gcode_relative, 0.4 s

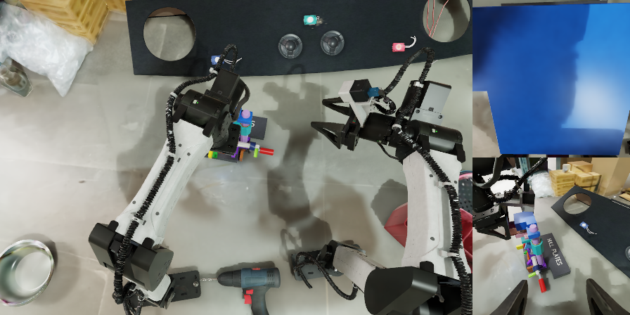R 329 -213 296, 57 74 -35, 79 -62 -2, 59. L 334 23 201, 17 -5 -98, -35 -94 -1, 47. Camera 87 17 829, 30 -5 -95, -15 -99 0

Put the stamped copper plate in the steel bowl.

T1 G91 G1 X0.0 Y0.0 Z0.0 A0.0 B0.0 C0.0 S60.1
T2 G91 G1 X0.7 Y-0.5 Z0.3 A-0.1 B0.4 C0.0 S3.1
